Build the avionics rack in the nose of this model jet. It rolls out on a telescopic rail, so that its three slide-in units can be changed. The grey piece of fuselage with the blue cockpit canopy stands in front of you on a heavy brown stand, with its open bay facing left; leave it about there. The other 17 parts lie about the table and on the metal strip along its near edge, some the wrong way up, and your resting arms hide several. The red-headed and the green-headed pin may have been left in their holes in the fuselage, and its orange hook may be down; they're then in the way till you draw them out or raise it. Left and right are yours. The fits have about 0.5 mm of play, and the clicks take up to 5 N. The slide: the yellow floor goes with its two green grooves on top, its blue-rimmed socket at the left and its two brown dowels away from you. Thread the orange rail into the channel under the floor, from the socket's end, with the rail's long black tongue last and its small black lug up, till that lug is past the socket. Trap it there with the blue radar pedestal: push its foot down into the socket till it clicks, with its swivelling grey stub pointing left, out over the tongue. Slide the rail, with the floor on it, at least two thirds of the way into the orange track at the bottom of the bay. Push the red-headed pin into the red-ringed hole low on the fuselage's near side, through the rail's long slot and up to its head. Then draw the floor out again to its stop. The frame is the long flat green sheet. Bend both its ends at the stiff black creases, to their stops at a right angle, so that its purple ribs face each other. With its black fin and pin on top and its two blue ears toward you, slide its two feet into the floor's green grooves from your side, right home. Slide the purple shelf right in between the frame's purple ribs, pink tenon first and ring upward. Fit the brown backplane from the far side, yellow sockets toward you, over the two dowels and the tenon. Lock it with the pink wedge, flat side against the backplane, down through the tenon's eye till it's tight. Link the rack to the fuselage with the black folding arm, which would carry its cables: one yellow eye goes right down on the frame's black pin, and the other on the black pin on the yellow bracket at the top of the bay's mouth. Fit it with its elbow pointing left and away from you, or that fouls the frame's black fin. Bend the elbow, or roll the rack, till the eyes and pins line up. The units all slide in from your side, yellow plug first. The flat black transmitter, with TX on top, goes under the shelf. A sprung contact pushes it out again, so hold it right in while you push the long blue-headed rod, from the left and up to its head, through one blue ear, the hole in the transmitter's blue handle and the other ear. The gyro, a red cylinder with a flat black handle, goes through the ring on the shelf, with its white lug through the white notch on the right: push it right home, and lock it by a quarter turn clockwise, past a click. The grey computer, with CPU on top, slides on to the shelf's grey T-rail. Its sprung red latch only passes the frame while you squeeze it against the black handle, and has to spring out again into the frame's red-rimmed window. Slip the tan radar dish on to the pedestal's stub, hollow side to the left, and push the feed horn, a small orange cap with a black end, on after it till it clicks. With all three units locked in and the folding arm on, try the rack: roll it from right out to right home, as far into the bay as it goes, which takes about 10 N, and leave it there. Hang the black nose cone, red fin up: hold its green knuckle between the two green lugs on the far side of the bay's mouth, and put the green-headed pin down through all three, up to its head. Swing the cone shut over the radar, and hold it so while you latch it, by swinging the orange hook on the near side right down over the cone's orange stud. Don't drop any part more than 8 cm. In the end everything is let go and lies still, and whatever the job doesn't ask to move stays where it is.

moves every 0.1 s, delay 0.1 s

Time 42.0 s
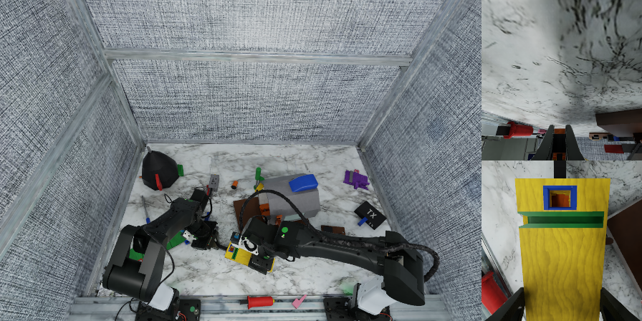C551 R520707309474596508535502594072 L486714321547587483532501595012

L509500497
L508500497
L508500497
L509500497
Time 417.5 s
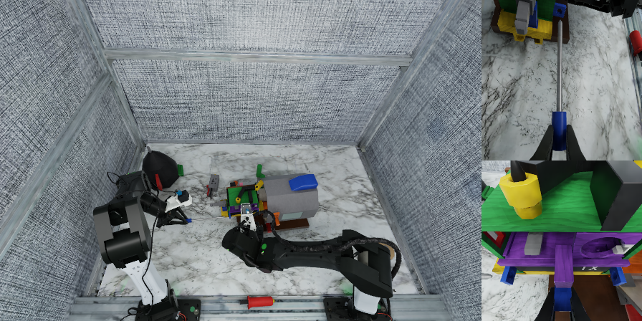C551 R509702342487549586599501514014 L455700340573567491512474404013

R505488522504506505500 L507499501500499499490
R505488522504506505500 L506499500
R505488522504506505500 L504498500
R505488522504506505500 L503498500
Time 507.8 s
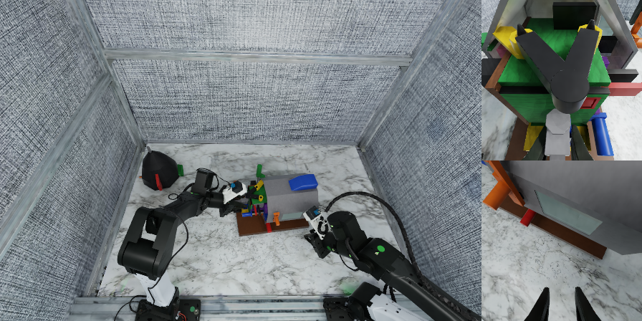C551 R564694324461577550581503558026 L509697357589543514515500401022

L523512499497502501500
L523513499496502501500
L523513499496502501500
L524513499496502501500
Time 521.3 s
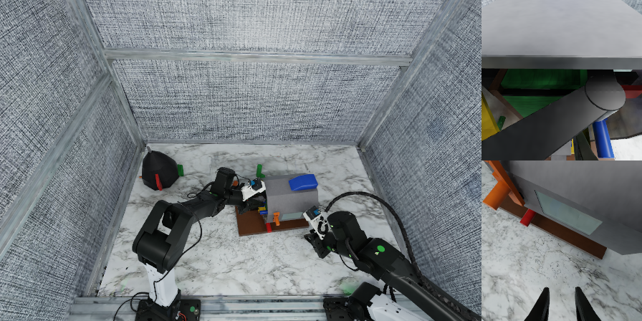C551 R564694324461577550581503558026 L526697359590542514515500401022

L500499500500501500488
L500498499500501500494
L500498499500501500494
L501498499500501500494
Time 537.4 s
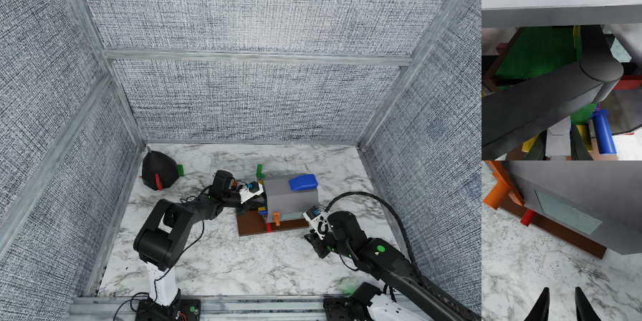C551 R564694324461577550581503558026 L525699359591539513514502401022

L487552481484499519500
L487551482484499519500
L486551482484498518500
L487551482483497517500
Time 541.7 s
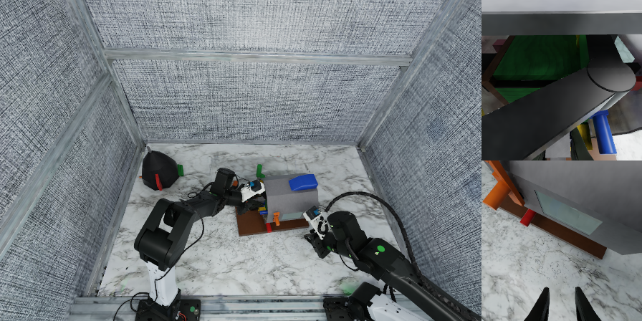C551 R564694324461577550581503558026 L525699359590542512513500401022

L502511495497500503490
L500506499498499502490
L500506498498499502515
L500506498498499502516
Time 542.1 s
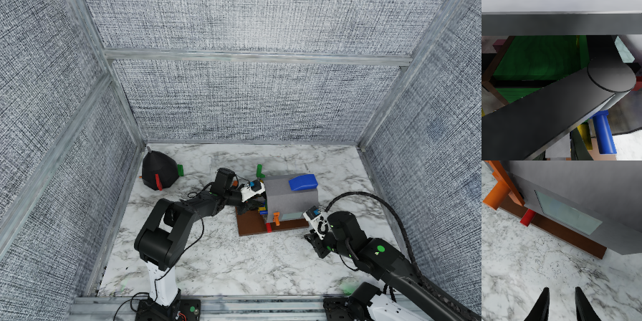C551 R564694324461577550581503558026 L525699359590543512513500401023

L500506498498499501512
L501504501
L501503501
L501503501
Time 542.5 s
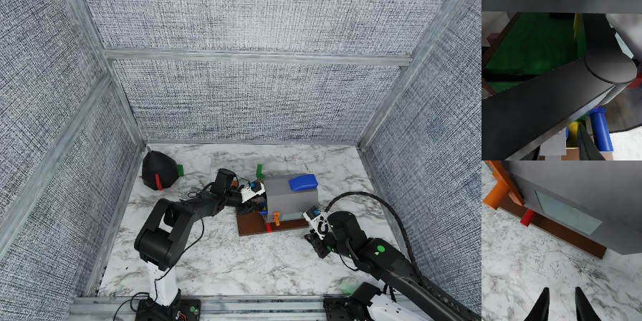C551 R564694324461577550581503558026 L525700358589544510513497401036

L501502501
L501501501
L490497500
L479492499
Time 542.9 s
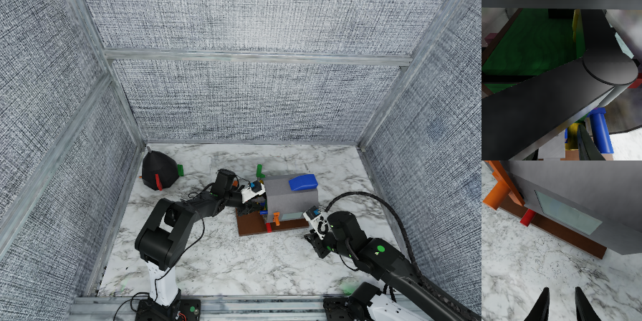C551 R564694324461577550581503558026 L525700358589543510513498401036

L480491499
L476485498
L477482495
L478479493502502499500
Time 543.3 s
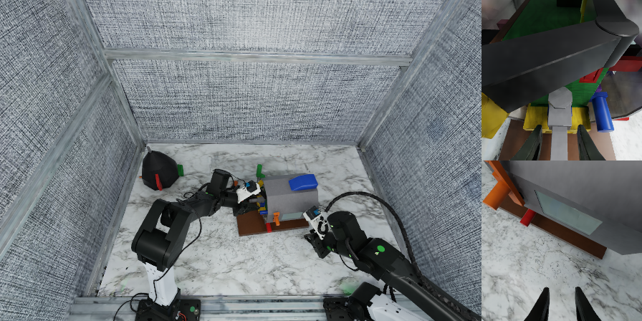C551 R564694324461577550581503558026 L519700359588545512515496401036

L484481493502503499500
L487483492502503499500
L488485492501503499500
L488483494502502498500
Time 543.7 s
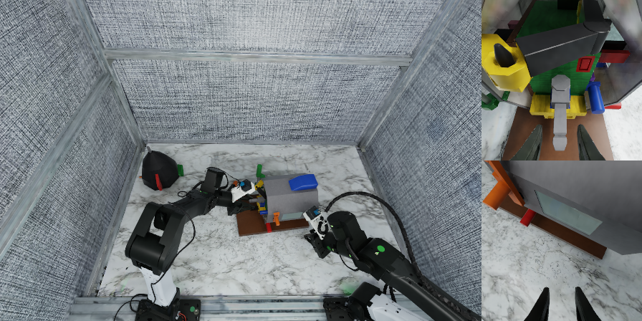C551 R564694324461577550581503558026 L515699358588545512515496401036

L487482495502502498500
L488482494502502498500
L489482494502502498500
L489482494502502498500
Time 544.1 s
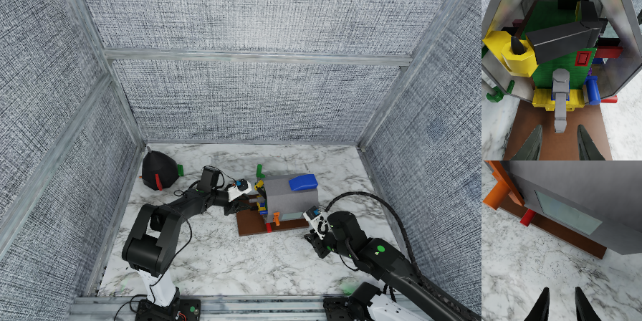C551 R564694324461577550581503558026 L512697358588546512515496401036

L492483495502502498500
L494485495502502498500
L497485495502502498500
L497485496502502498500
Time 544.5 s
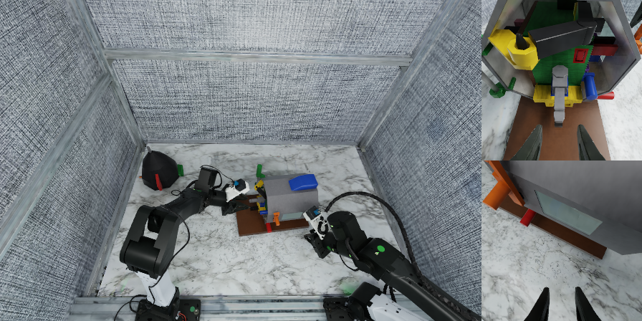C551 R564694324461577550581503558026 L511697357588546511515496401036

L497485497502502498500
L498484497503502498500
L498485499503501498500
L500489500502501498500
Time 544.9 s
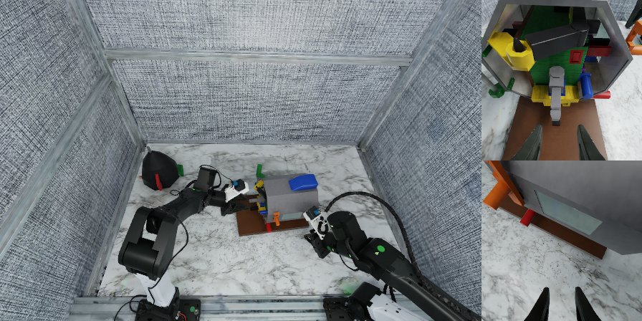C551 R564694324461577550581503558026 L510695356589545510513497401036

L500494501
L500498502
hold
hold
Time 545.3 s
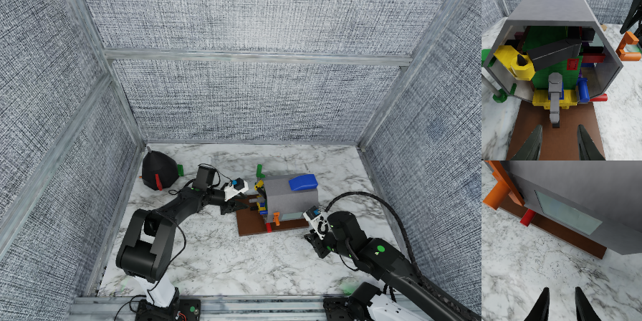C551 R564694324461577550581503558026 L510693356589544510513498401036

L500502501
L500502501
L500502501
L500502501
L500502501
L500502501
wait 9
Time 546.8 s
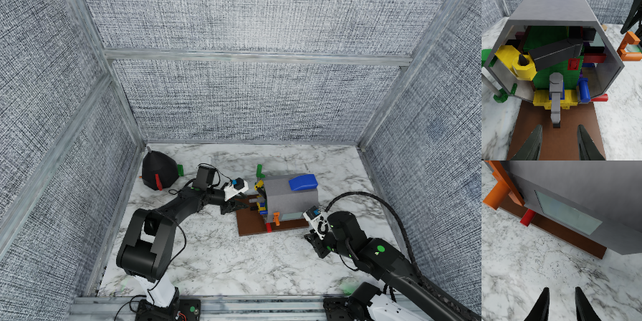C551 R564694324461577550581503558026 L510693356589544510513498401036

hold
R525505501499498490513
R550510501497496479513
R570514500495494471519
R573513496494489466513
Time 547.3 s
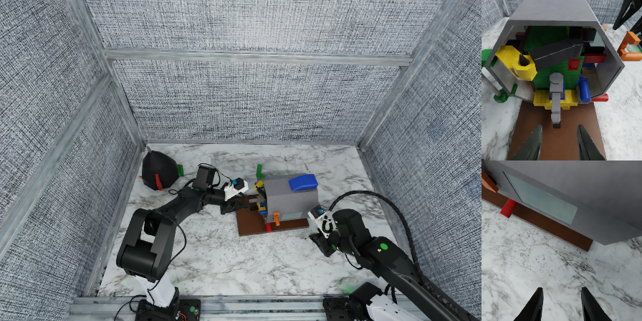C551 R573696326471582550583496556041 L510693356589544510513498401036

R572514493491484466518
R573516492488482466512
R574519491483480468517
R572520490479477471511
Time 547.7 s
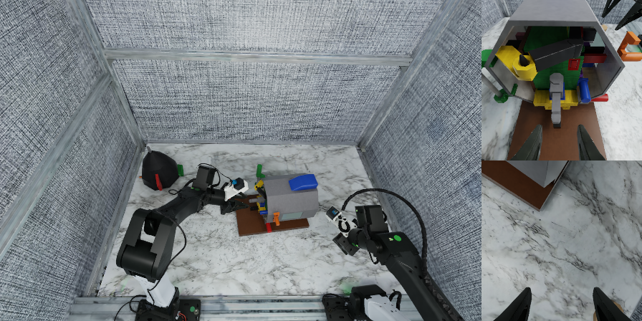C551 R601702327499591540574474562067 L510693356589544510513498401036

R570521490474475475516
R569522490470474478511
R568523489466474481514
R569523489465474482509
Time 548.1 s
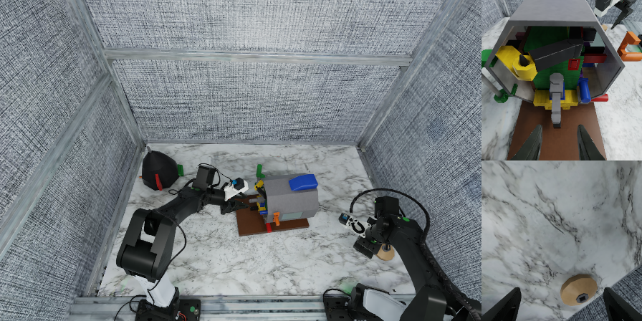C551 R621710325512598516560480578085 L510693356589544510513498401036

R559517491470478485506
R549513490474481487500
R529505490482486491500
R516500490488491494500
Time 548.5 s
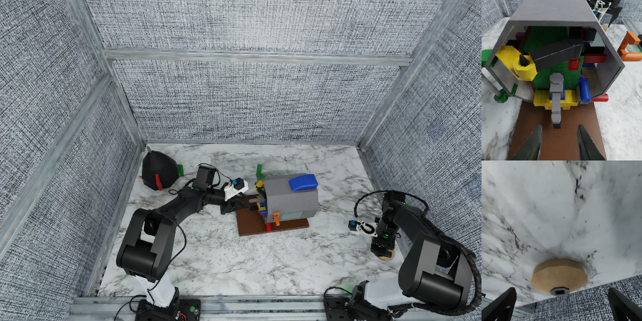C551 R640717325526596492541496591092 L510693356589544510513498401036

R507497490492495497500
R504497490494497499500
R502498491494498500500
R501498491495499500500
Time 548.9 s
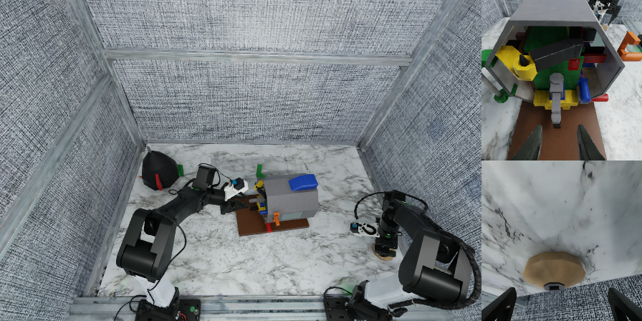C551 R642716325529595491538497593092 L510693356589544510513498401036

R500498491495499500500
R499500491495500501500
R499500493497500501500
R499501496
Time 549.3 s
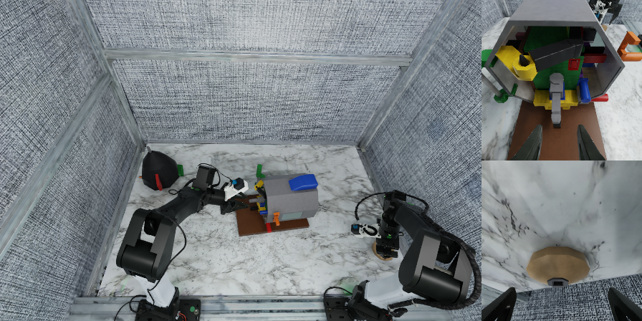C551 R642716324530595489537500593092 L510693356589544510513498401036

R499501498
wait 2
R500504500
R501506499
R502509499
R502512498
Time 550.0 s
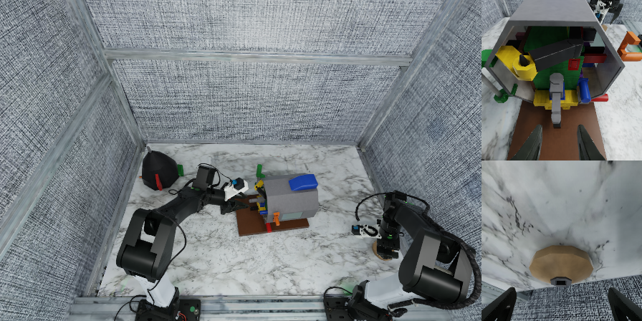C551 R642716323529595488537501593092 L510693356589544510513498401036

R502514498
R502514498
R503513499
R502513499
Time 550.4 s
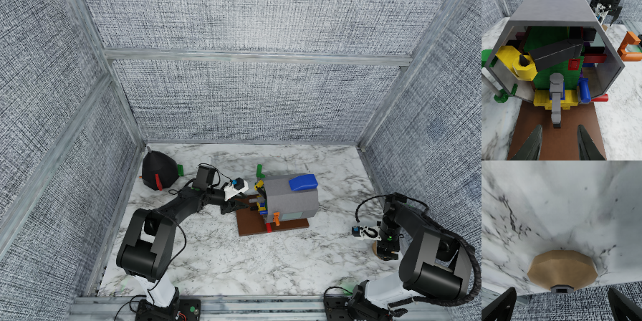C551 R643718322529595487537501593092 L510693356589544510513498401036

R502513500
R502513500
R502513500
R502513499
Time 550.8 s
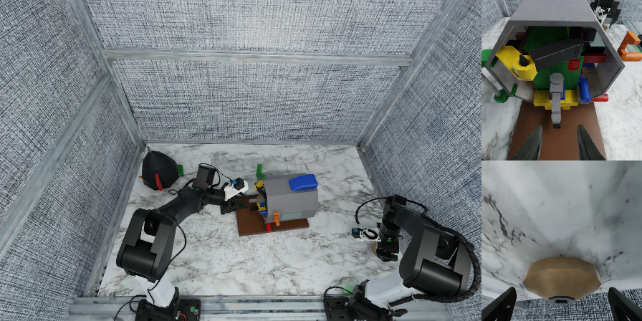C551 R644721322529595487537501593092 L510693356589544510513498401036

R501510499
R500508500
R500506500500500500460
R499505500500500500460
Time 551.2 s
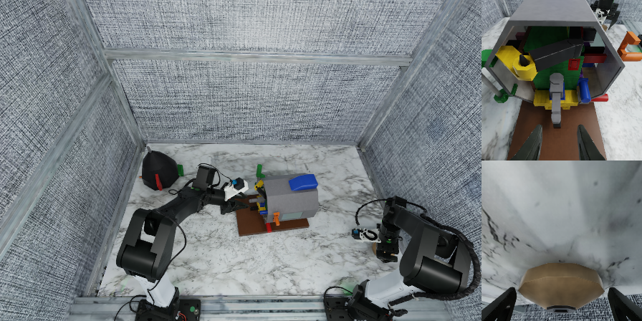C551 R645723322530595487537501593084 L510693356589544510513498401036

R499505499500500500460
R499505499500500500460
R499505499500500500460
R499505499
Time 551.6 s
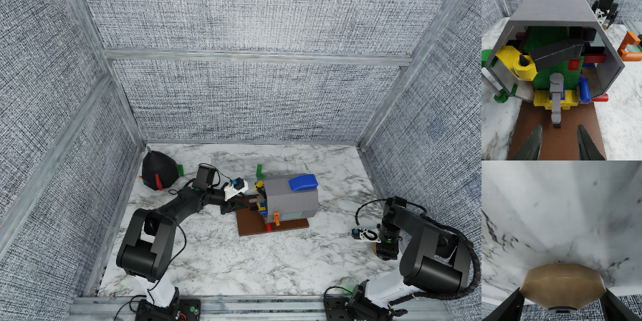C551 R645723322530595487537501593076 L510693356589544510513498401036

R498505498
R498505498
R498505498
R498505498
R498505498
R498505498
R498505498
R498495498 L494487482490499501517
R497486498 L488474464479499502517
R478476501504494507490 L484461447470499503526
R458465503508487514490 L483450438466499502518
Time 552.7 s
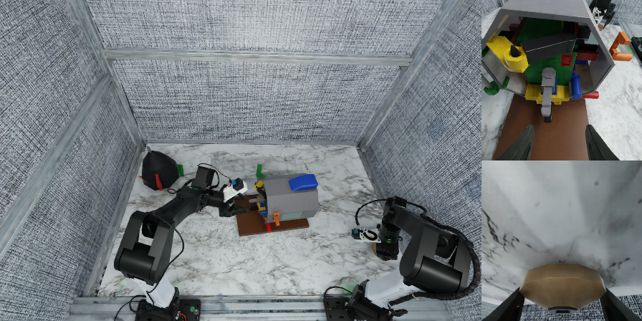C551 R644722321529595487537502593076 L508691352588547507514488402056

R438459507514481520490 L488456428460499501526
R423461508516477526490 L493467420454499502517
R415467505515475530490 L513485422449499503515
R411470502514474532490 L531495427449499503507
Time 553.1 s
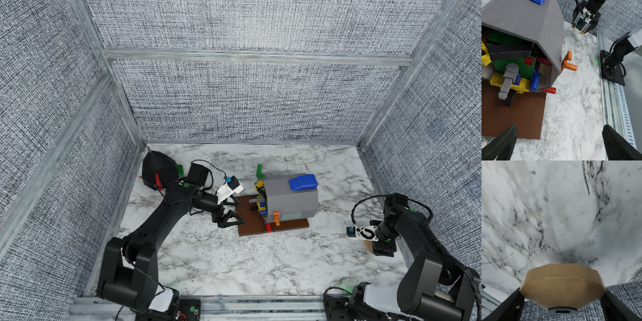C551 R629711324516599505521492598076 L505678335587549494518458411087

R409471501514474533490 L529499448462500502500
R408469501515474533490 L514500469474498501500
R408468500515474533490 L502496489486497499500
R409467500515474534490 L499496492492498498500
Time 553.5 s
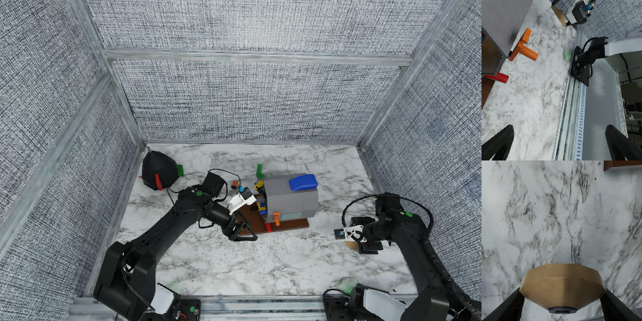C551 R605703325486597520497480598076 L513678322585548478520432429092

R409466495513474534490 L499496492495500498500
R410466491511474534490 L499496492496500498500
R411465484508474534490 L499497492497501498500
R413464481506474534490 L499497493
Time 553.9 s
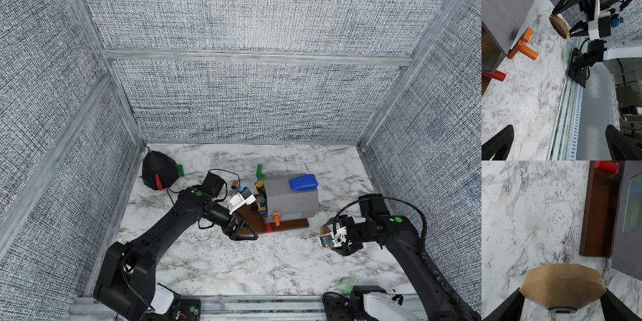C551 R580696323454587520476466591076 L513678321585547477520429433092

R416464478504475534490 L499498496
R419464477503476533490 L499499497
R426466483503480532490
R431467489504484532490
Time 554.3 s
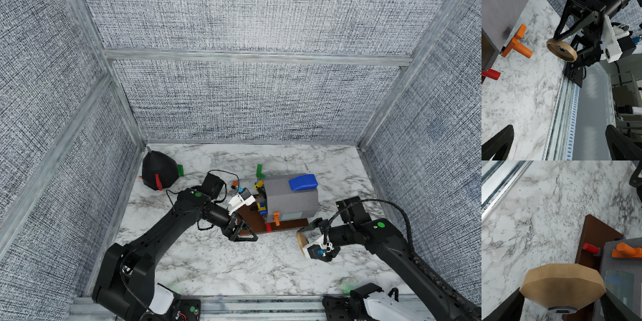C551 R556691316430571506461455581076 L513677320586545476519428434092

R438469499504489531490
R442470505505492530490
R446469510506494530490
R447467512507495530490
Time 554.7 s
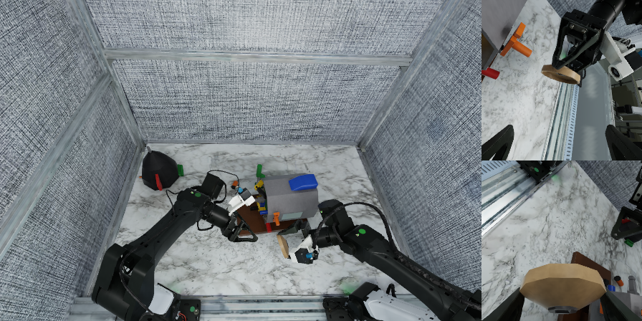C551 R539690315417555499463446576076 L513677319586545475519427434092

R449465512508495530490
R449462512509495530490
R463461508509496525490
R476461504508496520490
